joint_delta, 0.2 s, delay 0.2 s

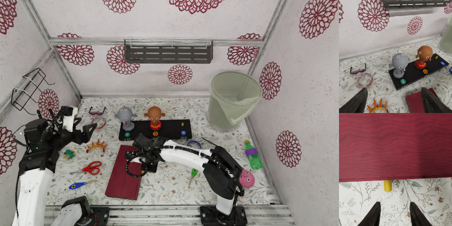R joints 57 104 76 -47 -5 -23, 201 39 89, 10 28 -95, 99 -14 6, 42. L joints 15 50 52 -27 36 14, 297 284 305, 86 -38 -34, -39 -92 1, 77. Camera -134 -58 887, 64 -1 -77, -1 -100 1

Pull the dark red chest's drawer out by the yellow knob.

R504520501482476491499 L500500500500500500501
